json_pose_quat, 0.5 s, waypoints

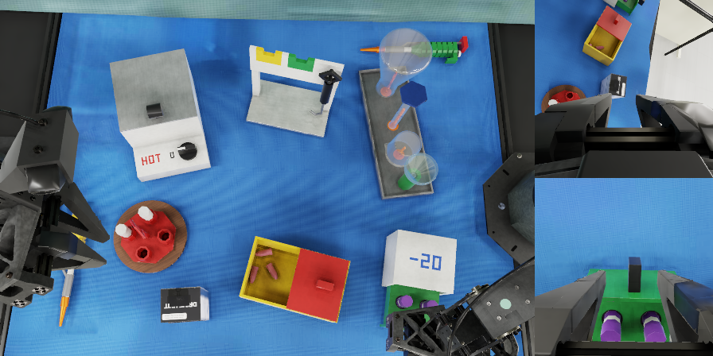R -223 -229 97, -26 3 -97, 12 99 0, 35. L -115 183 300, -22 -59 -78, -90 -18 39, 26. Camera -180 4 819, 27 0 -96, 3 -100 1
{"right": {"position": [-0.223, -0.229, 0.097], "rotation": [0.132, -0.060, -0.989, -0.009], "gripper": 0.035}, "left": {"position": [-0.115, 0.183, 0.300], "rotation": [0.322, 0.763, -0.553, 0.089], "gripper": 0.026}}

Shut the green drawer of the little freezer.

{"right": {"gripper": 0.036}, "left": {"position": [-0.113, 0.198, 0.295], "rotation": [0.316, 0.763, -0.559, 0.075]}}
